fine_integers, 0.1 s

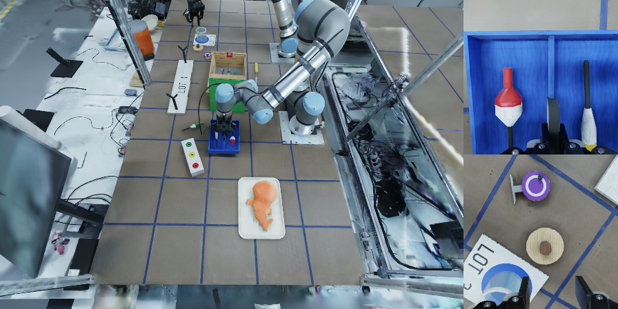R 704 -390 190, 1 0 -100, 83 56 1, 46. L 472 488 95, 0 0 -100, 100 1 0, 11. Camera 455 1131 1014, -2 -48 -87, -100 -1 3
70373,-39027,18961,14733,27691,73,4574,47240,48844,9455,-22139,-22272,2,1100

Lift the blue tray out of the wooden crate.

70395,-39032,18987,14733,27691,75,4602,46975,48936,9325,-22108,-22331,-20,0
